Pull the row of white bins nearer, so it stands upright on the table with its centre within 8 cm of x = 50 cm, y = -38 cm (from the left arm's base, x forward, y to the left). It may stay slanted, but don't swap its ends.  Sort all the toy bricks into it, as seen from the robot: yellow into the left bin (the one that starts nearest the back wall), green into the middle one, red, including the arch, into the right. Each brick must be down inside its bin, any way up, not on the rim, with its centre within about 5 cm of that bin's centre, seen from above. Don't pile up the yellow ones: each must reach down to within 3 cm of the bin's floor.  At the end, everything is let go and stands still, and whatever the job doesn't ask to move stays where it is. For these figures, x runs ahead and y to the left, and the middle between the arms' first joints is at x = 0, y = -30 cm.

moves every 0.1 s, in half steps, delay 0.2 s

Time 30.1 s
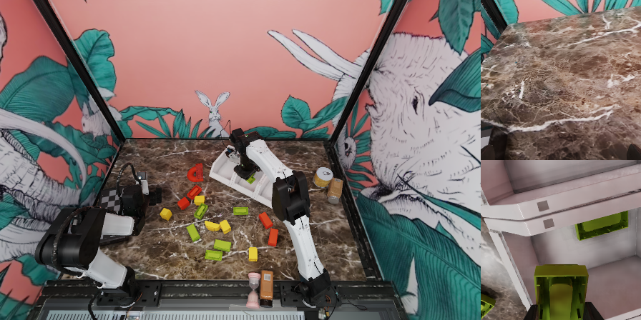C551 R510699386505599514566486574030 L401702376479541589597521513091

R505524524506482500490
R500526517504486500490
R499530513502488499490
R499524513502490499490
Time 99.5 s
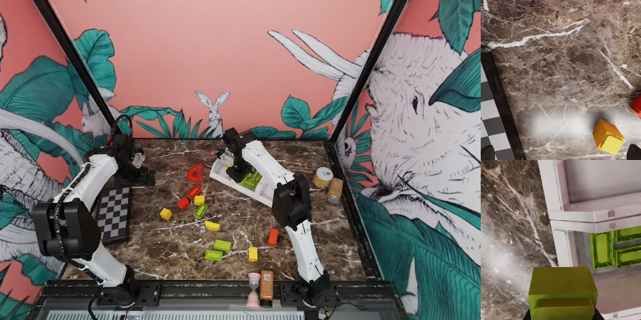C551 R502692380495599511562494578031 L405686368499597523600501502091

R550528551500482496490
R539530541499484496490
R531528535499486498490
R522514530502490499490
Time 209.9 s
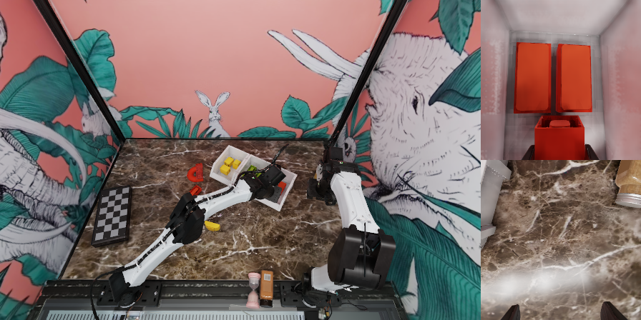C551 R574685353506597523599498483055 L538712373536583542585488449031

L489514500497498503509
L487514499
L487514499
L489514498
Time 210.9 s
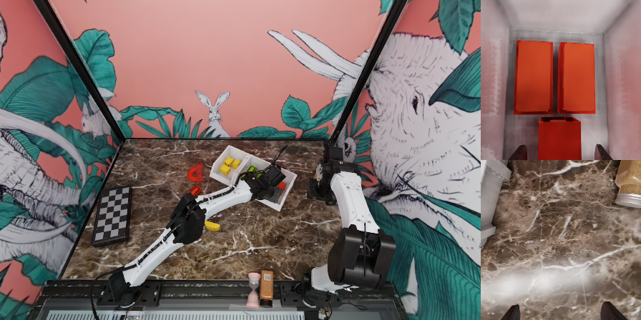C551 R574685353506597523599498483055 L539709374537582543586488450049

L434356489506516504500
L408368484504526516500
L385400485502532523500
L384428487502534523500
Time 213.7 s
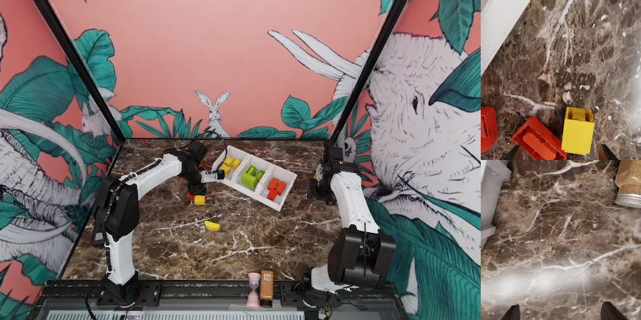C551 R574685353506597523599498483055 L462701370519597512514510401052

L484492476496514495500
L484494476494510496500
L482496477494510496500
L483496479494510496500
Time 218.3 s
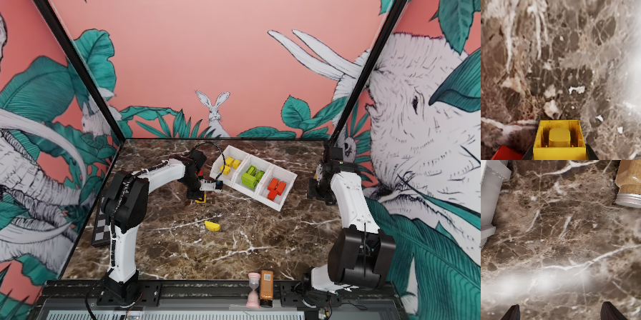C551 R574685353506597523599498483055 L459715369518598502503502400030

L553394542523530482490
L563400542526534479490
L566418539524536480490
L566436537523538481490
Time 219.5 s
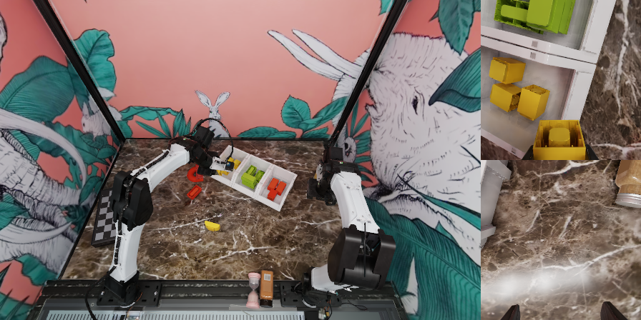C551 R574685353506597523599498483055 L478692390539588526475537411030

L557492536517522489490
L557492536517522489490
L552494529516520492490
L538494515510516494490
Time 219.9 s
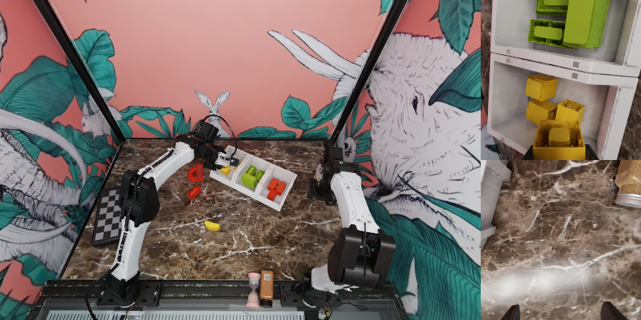C551 R574685353506597523599498483055 L485690398545584532469548418030

L533498513508514493490
L530502512506512493490
L531506514506512493490
L530510512505512496490
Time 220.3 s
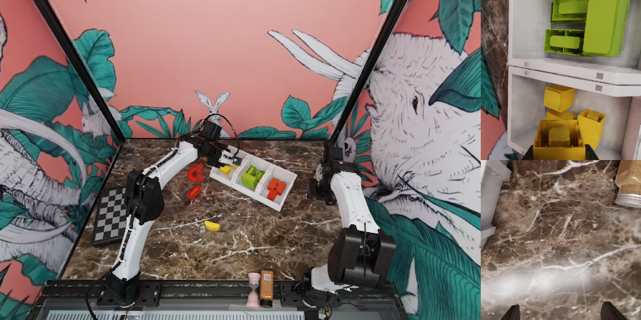C551 R574685353506597523599498483055 L489690401548581534465553423030

L529508508503512497490
L531506507504510494490
L530506506502510495490
L524508501500510496490
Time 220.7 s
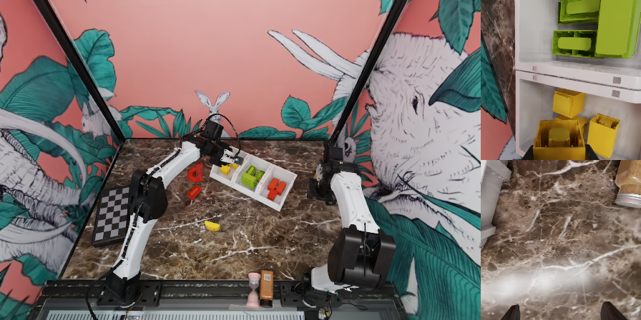C551 R574685353506597523599498483055 L491691405549579536464556426030

L522506500500508496490
L517506494499508496490
L516504492499506496490
L514504492499506496490
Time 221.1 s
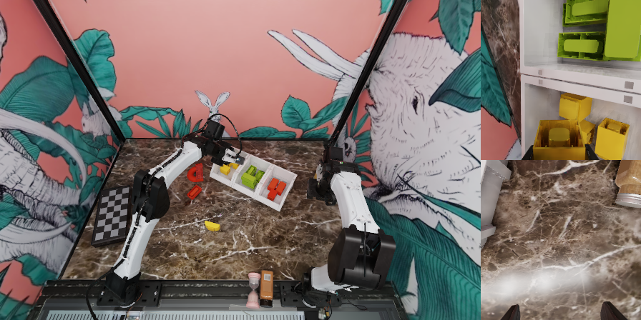C551 R574685353506597523599498483055 L493691406550578536463558427030

L514504492499506496490
L514504492499506496490
L514504492499506496490
L514504492497506497490
L514506492497506497490
L514504492497506497490
L513506491497506497490
L513506491497506497490
L513508491497506497490
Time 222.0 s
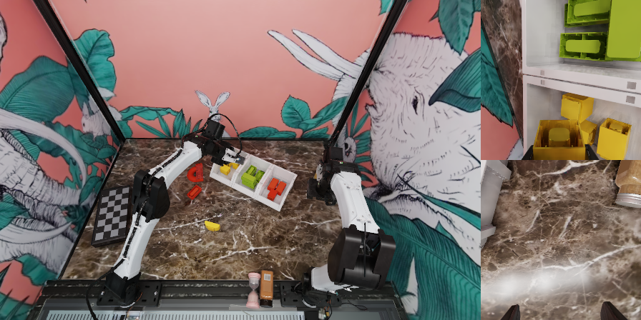C551 R574685353506597523599498483055 L493691406551578537463558428030

L513508491497506497490
L513508491497506497490
L513508491497506497490
L513508491497506497490
L512508491497506499490
L509508495
L506508498
L502502499
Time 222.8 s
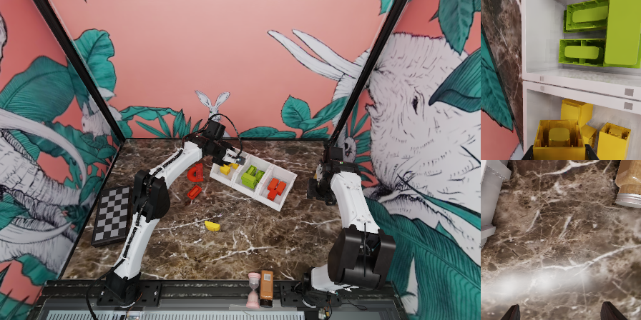C551 R574685353506597523599498483055 L494691405552578535462558428030

hold
L500496500
L500496500
L500496500
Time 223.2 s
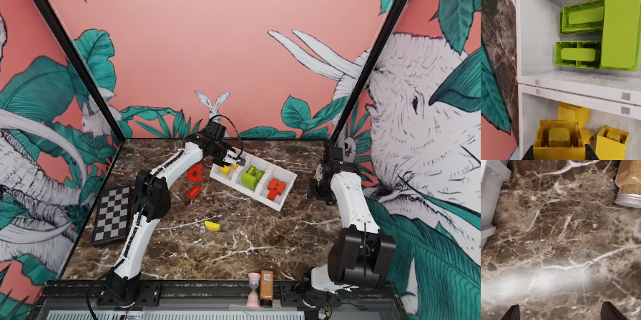C551 R574685353506597523599498483055 L494693405552578534461557428030

L501516497496500501490
L500538494491500504490
L498566490485500506490
L498588488482500509490
L496596484480500510490
L494596483480498510490
L494578483484498508490
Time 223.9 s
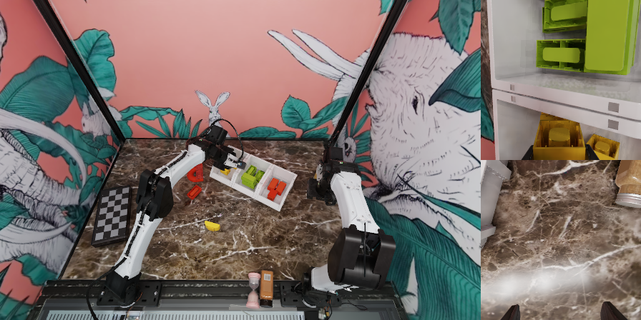C551 R574685353506597523599498483055 L495701404550581530459552425030

L492564486486498508490
L493542488490498506517
L495528491493498503517
L495514493494498502514
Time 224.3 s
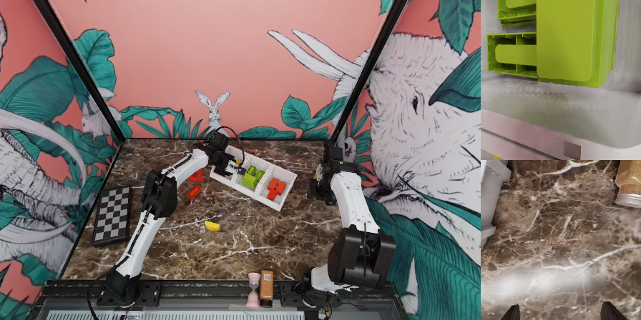C551 R574685353506597523599498483055 L494712403547585524457546422030

L495508493
L495508493
L495508493
L499462498503498497509
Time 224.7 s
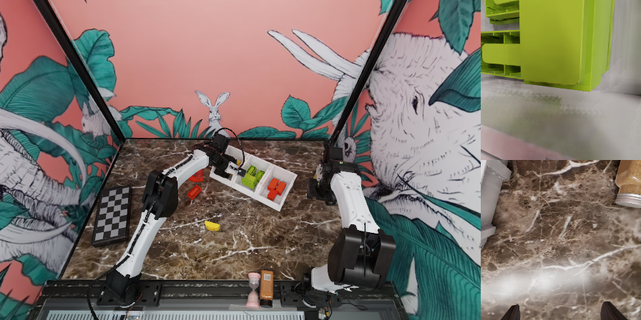C551 R574685353506597523599498483055 L494714403547585523457545422046

L501416504510498494509
L501392504515498490505
L501372504519498488500
L484352493521498488500
L465350481521498488500
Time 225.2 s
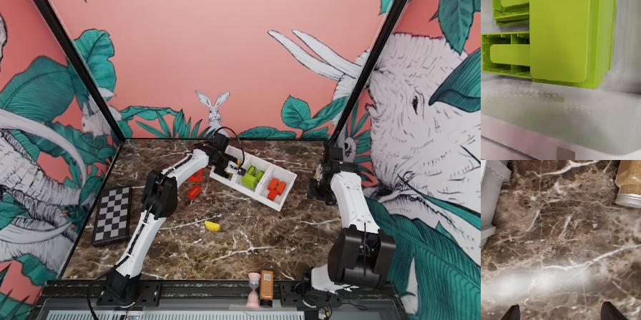C551 R574685353506597523599498483055 L494709403548584525458547423054

L440392467511488489500
L430428463503480490500
L442456482501480491500
L447468490496470489500
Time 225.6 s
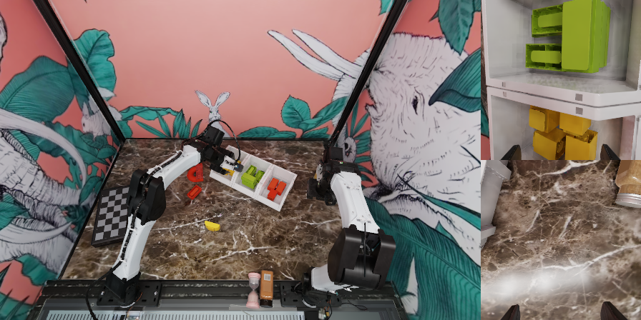C551 R574685353506597523599498483055 L490696397550582529460552424054

L451470491492462486500
L448468482488454485500
L445460485489448483500
L445456491491446482500
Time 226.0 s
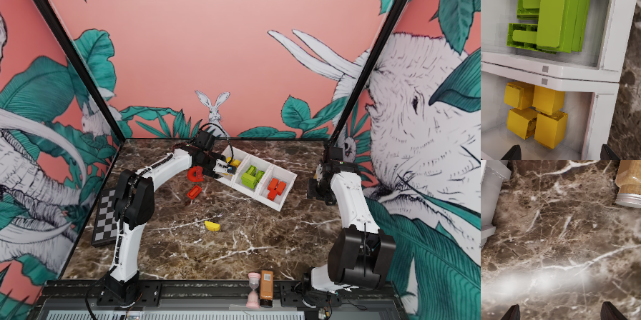C551 R574685353506597523599498483055 L482697392548583529471546416054

L443462492490444485500
L443466492490444485500
L443470492490442485500
L443472490490442485500
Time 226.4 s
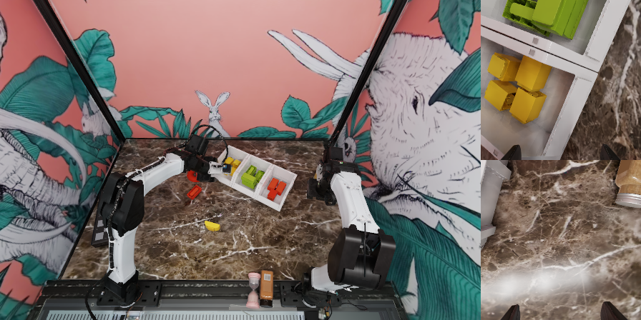C551 R574685353506597523599498483055 L476697387546583531493538408054

L443470492492442484500
L443470492492442484500
L443472492492442484500
L441474493491442482500
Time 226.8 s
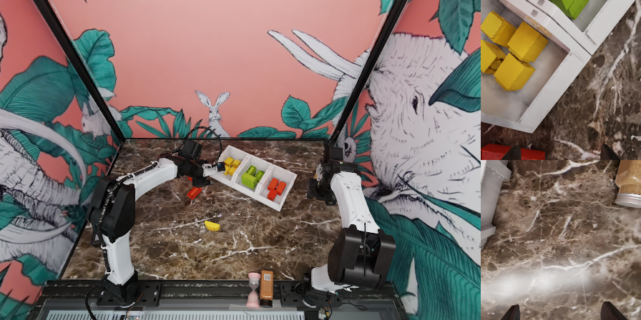C551 R574685353506597523599498483055 L470698382542584533518528406054

L441476493493442481500
L441478491494442483500
L441478491494442483500
L440480489495442482500
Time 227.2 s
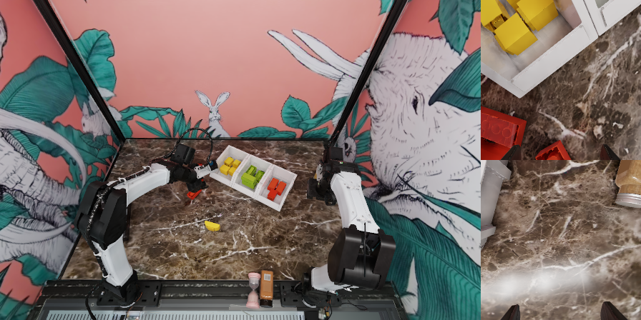C551 R574685353506597523599498483055 L462699378539585536545516412054

L438482490495442482500
L437490488494444485500
L443494492494448485500
L451494495498456488500
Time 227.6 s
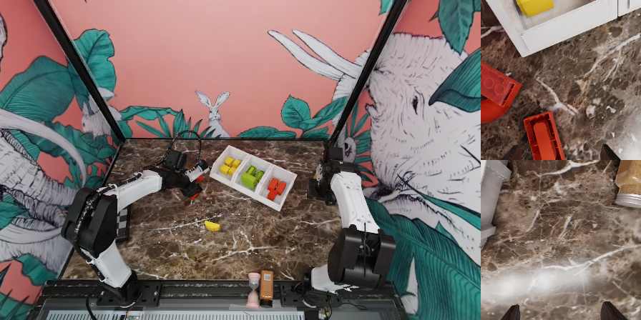C551 R574685353506597523599498483055 L456700374536585538564507423054

L461498500502466493500
L469496503503476497500
L472494506506482498500
L473494508506486500500
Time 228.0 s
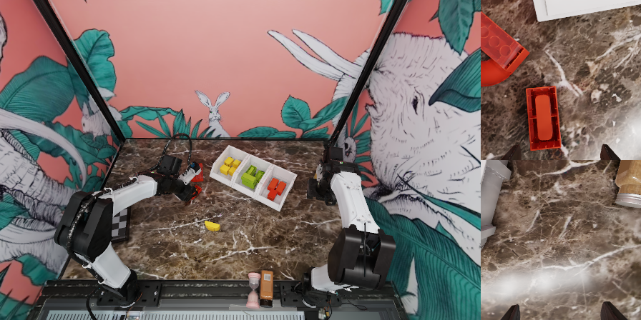C551 R574685353506597523599498483055 L451704371534586538576499436054

L475496508506488500500
L476496505504488500500
L476498505504488500500
L478498504504490500500
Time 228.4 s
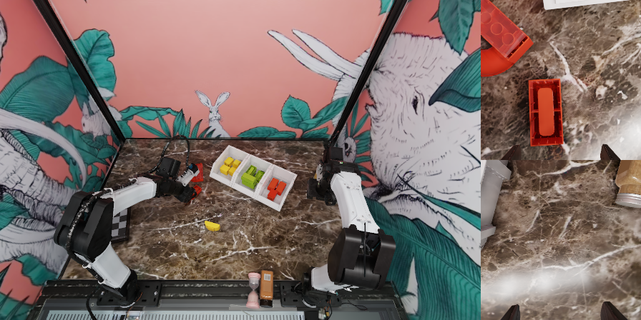C551 R574685353506597523599498483055 L449706371533587538579497439054

L479496506504490500500
L481492507505492502500
L484490508507492502500
L484490508505492502500
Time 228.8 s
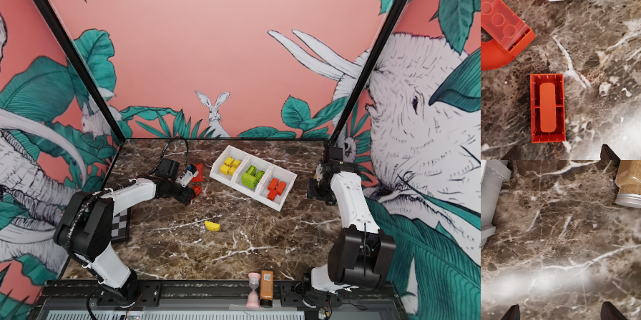C551 R574685353506597523599498483055 L448707370532587538580496440054

L483490506505492502500
L483490506505494502500
L483490506505494502500
L483490506505494502500
L483490506505494502500
L485490506505494502500
L485490506505494502500
L491490504505496502500
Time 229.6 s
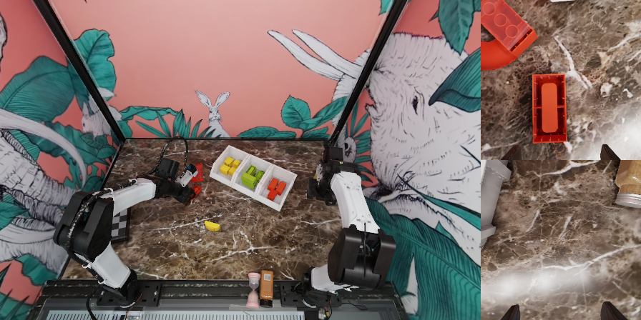C551 R574685353506597523599498483055 L448707370532587538580496441054

L493488505504496500500
L493488505504496500500
L493488505504496500500
L493488505504496500500
L493488505504496500500
L493488505504496500500
L495488504504496500500
L497490503
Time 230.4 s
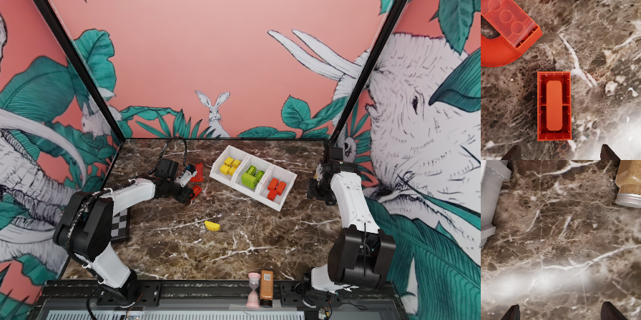C551 R574685353506597523599498483055 L447707371531587539581497442054

L499496503
hold
hold
L511526511503502501500
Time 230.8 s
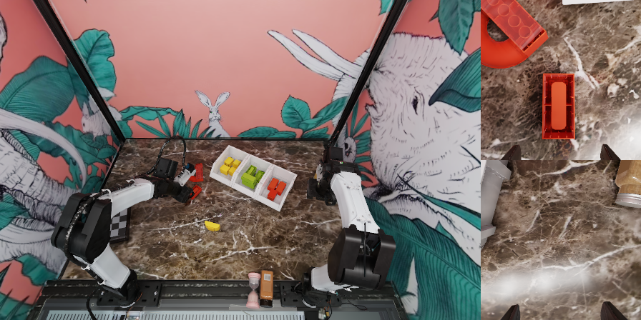C551 R574685353506597523599498483055 L446706371530586541582498443054

L520552524504502500500
L519552523
L521566522
L528564521502504499500
L531562525
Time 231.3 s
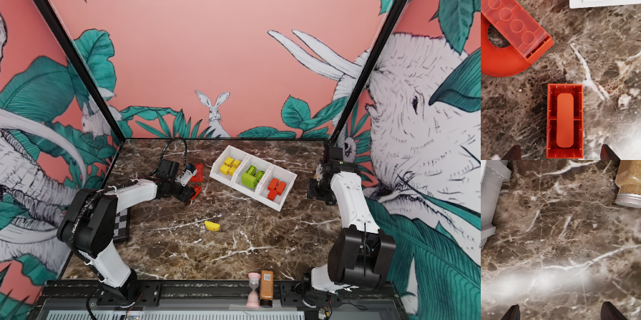C551 R574685353506597523599498483055 L447710374530585543582499443054

L528560521504504499500
L520542514502502499460
L516526507502502499460
L513518501500502500465
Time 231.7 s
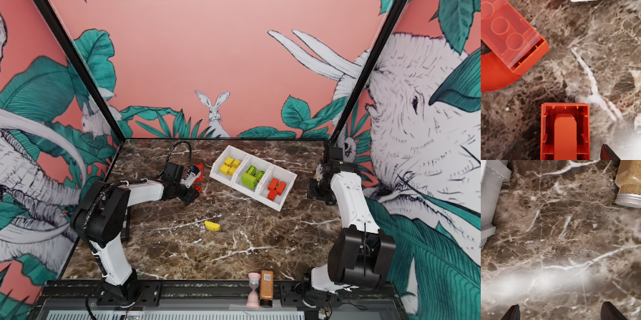C551 R574685353506597523599498483055 L450718378531584544582500443035

L510522494496502501470
L510524492496502501470
L510524492494504502470
L515498499500502500490
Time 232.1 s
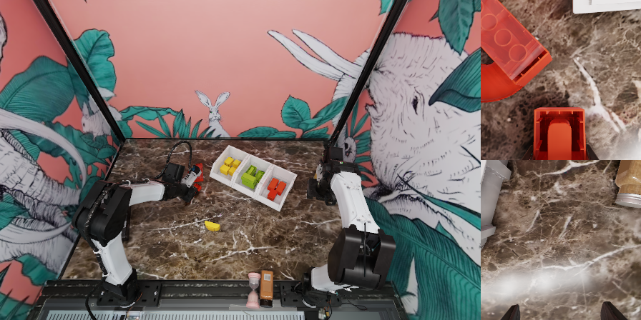C551 R574685353506597523599498483055 L450718379531583546582500443030

L521470505504502499490
L546460504
L573448506505500496490
L589444508507500495490
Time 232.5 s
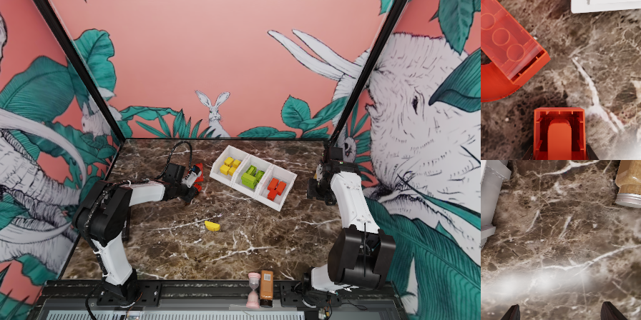C551 R574685353506597523599498483055 L451717379531583546582500443030

L590446506508498493490
L581450505507496495490
L578452506507494495490
L581450510509494495490
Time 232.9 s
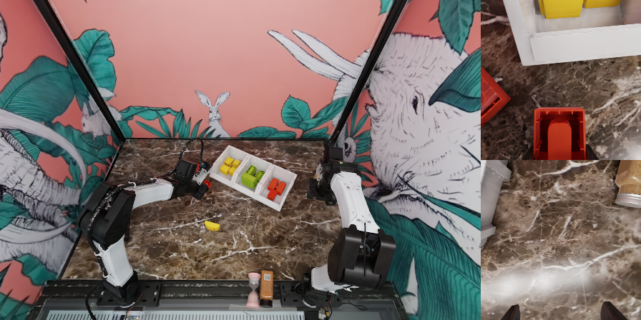C551 R574685353506597523599498483055 L464710379534580548581500442030

L585454510508494493490
L582462507508494493490
L584472506507494495490
L584482506505492496490
